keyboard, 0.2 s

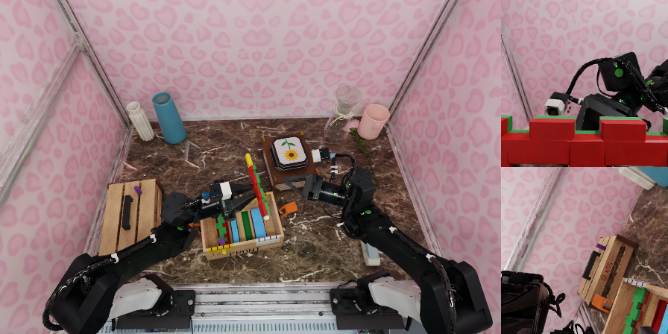R 95 681 403, -93 5 35, 21 88 43, 63. L -2 621 343, 95 -25 21, 27 25 -93, 19. Camera 940, -2 83 55, 100 2 0

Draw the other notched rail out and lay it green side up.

R> a5 r8 s25 k4 q5 j5 L> x19
